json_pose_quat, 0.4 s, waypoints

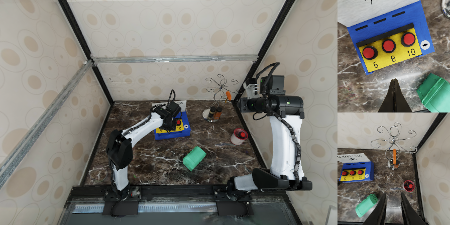R 315 -317 409, 69 2 -72, 4 -100 2, 27. L 346 43 171, 37 -9 -93, -22 -98 0, 0. Camera -135 40 883, 65 1 -76, 0 -100 -1
{"right": {"position": [0.315, -0.317, 0.409], "rotation": [0.001, 0.927, 0.022, 0.374], "gripper": 0.027}, "left": {"position": [0.346, 0.043, 0.171], "rotation": [0.023, 0.976, -0.106, 0.190], "gripper": 0.000}}

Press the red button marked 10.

{"right": {"rotation": [0.000, 0.927, 0.023, 0.374], "gripper": 0.028}, "left": {"position": [0.347, 0.042, 0.171], "rotation": [0.022, 0.976, -0.108, 0.189]}}
